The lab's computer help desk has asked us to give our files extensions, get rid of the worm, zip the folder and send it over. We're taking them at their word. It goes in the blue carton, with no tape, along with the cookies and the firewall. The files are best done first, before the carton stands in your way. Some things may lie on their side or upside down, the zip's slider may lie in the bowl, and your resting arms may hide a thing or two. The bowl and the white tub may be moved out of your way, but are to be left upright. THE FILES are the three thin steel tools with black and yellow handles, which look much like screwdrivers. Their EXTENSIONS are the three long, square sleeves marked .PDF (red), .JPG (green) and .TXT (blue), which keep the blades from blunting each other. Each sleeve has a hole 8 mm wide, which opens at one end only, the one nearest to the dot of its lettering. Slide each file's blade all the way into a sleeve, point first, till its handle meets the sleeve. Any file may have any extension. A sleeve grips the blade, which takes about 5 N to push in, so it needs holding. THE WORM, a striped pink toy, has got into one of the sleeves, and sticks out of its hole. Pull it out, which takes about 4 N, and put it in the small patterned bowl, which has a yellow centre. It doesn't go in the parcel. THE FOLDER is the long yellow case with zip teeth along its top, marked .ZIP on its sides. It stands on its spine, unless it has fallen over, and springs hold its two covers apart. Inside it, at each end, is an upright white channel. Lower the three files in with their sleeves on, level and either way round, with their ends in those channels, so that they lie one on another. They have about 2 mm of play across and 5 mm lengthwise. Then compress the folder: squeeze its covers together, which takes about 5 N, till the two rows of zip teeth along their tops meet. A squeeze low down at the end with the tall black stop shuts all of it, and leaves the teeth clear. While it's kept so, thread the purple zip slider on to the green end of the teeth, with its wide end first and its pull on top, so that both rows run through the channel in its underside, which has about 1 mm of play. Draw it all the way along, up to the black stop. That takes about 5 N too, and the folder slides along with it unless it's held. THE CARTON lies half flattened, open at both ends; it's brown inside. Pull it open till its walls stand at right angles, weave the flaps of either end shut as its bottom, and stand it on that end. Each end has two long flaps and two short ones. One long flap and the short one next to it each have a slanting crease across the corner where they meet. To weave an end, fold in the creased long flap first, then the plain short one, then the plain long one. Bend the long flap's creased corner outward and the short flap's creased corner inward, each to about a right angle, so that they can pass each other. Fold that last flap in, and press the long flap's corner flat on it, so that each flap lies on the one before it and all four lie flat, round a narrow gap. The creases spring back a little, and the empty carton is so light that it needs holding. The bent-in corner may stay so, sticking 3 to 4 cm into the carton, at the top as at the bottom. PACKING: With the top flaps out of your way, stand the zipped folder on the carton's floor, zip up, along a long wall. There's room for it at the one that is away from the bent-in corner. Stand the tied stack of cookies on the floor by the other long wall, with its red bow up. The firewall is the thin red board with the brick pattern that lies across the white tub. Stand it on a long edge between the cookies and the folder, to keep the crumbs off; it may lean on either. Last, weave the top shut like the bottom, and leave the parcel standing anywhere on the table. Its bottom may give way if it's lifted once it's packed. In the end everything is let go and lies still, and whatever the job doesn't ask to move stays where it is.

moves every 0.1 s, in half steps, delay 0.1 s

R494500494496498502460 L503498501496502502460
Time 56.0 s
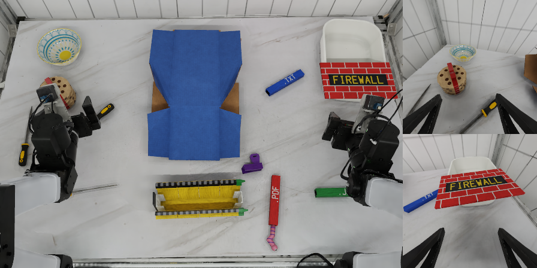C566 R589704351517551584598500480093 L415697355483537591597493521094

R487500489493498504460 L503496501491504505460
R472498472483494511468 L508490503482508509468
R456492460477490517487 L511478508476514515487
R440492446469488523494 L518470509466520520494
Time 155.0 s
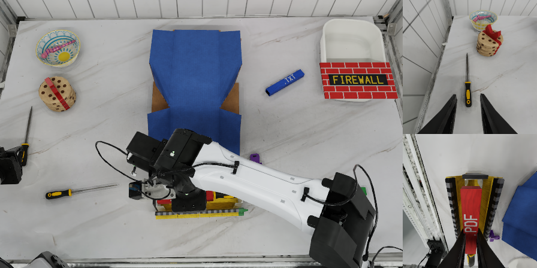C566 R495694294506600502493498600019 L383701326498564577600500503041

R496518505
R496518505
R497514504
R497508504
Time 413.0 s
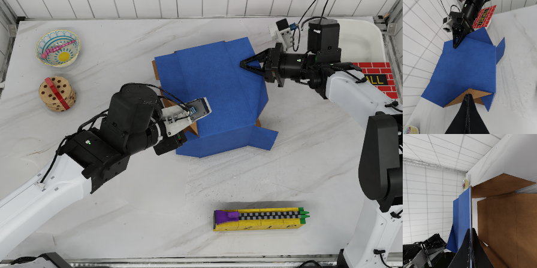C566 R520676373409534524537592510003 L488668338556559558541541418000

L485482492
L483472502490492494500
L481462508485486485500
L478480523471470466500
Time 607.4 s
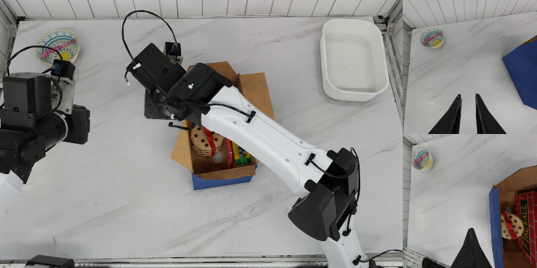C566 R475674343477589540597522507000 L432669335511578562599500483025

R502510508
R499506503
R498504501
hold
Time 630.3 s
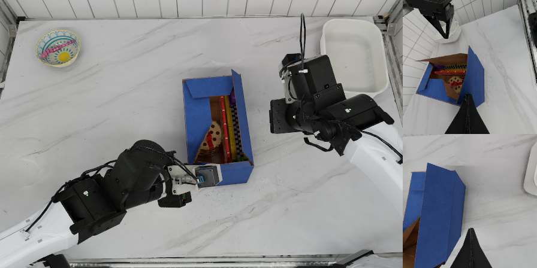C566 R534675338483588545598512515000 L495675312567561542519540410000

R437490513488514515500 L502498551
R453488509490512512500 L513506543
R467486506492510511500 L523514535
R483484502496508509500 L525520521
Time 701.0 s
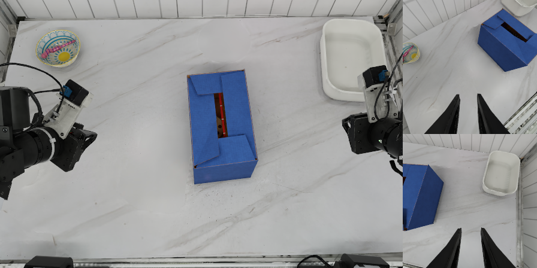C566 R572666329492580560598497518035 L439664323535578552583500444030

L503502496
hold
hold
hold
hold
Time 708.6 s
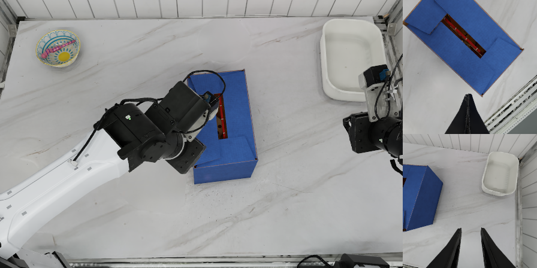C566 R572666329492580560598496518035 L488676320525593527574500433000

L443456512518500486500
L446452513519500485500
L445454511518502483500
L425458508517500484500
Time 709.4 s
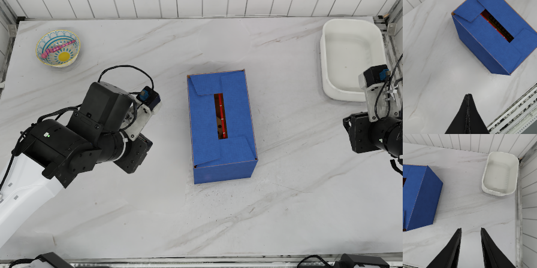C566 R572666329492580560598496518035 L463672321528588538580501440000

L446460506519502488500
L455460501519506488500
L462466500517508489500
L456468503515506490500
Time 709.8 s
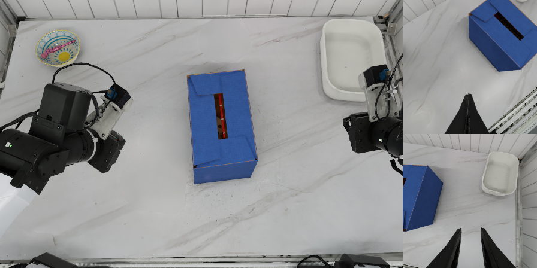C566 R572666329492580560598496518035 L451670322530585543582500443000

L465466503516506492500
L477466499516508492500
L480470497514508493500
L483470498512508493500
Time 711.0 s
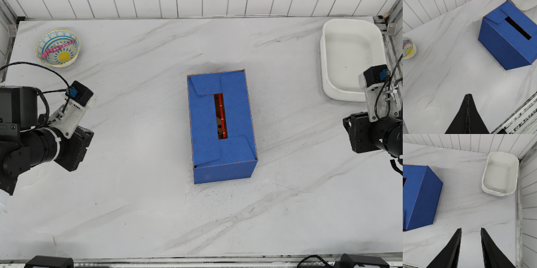C566 R572666329492580560598496518035 L439667323533581549583499445000

L504476495509506495500
L503476496510504497500
L503476496510504497500
L503476496510504497500
L503476496510504497500
L503476496510504497500
L503476496510504497500
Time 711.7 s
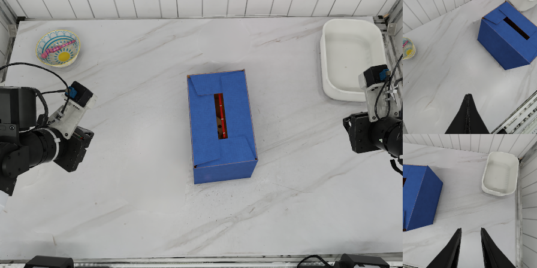C566 R572666329492580560598496518035 L439667322534580549583499444000

L502480499507504496500
L503486501
L501492502
L502492504
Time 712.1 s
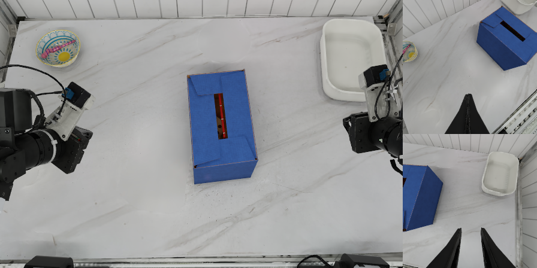C566 R572666329492580560598496518035 L439665322535579551582500443000

L502492504
L502492504
L500492504
L500492504
L500492504
L500492504
L500492504
L500492504
L500492504
L500494504
L501496502
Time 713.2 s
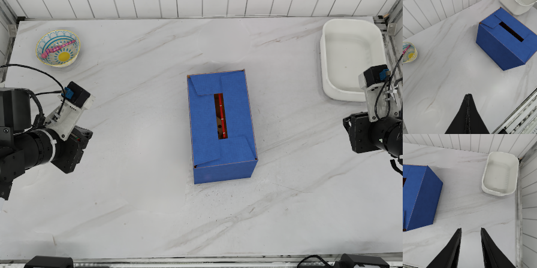C566 R572666329492580560598496518035 L439665322536578551582499442000

hold
hold
hold
hold
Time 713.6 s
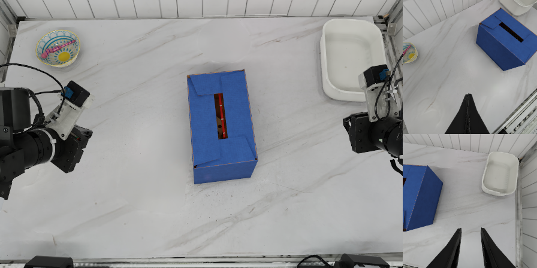C566 R572666329492580560598496518035 L439665322536578551582499442000

hold
hold
hold
hold
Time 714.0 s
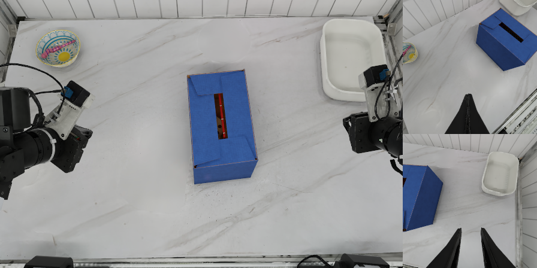C566 R572666329492580560598496518035 L439664322536578551582500442000

done
